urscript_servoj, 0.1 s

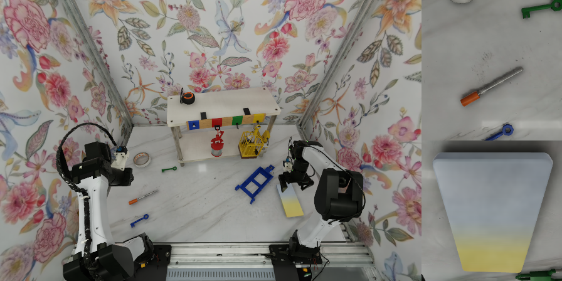R joints -7 101 73 -77 4 -11, 251 -345 79, -27 -3 -96, 8 -100 1, 91. L joints 22 68 73 -74 10 21, 236 374 222, 40 -2 -92, -1 -100 1, 33. Camera -110 31 878, 64 1 -77, 0 -100 -1
servoj([-0.1230, 1.7707, 1.2791, -1.3407, 0.0655, -0.1902]) # right
rq_move(4) # right
servoj([0.3866, 1.1820, 1.2721, -1.2909, 0.1670, 0.3617]) # left
rq_move(163) # left

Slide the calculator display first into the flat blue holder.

servoj([-0.1225, 1.7671, 1.2424, -1.2990, 0.0692, -0.1882]) # right
rq_move(0) # right
rq_move(162) # left
